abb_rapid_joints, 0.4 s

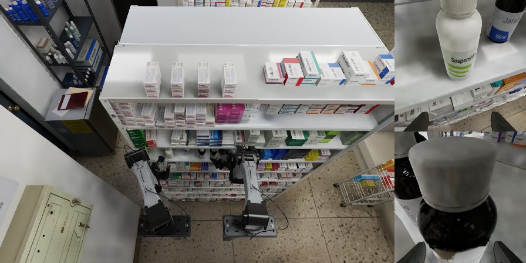R joints -3 195 89 80 -46 -19, 438 -74 33, 66 68 -31, 72 -70 -1, 70. L joints 26 185 63 80 37 28, 366 238 38, 80 -27 -54, -32 -95 0, 64. Camera -89 45 1226, 51 0 -86, 0 -100 1
T_ROB_R: MoveAbsJ [-3.3,195.5,88.9,79.9,-46.0,-19.3], vmax, fine, tool0;
T_ROB_R: g_MoveTo 69.9;
T_ROB_L: MoveAbsJ [26.1,185.1,62.9,79.6,36.7,28.4], vmax, fine, tool0;
T_ROB_L: g_MoveTo 64.4;

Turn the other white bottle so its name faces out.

T_ROB_R: MoveAbsJ [-11.0,187.5,69.5,82.9,-41.5,-27.3], vmax, fine, tool0;
T_ROB_R: g_MoveTo 64.0;
T_ROB_L: g_MoveTo 64.0;
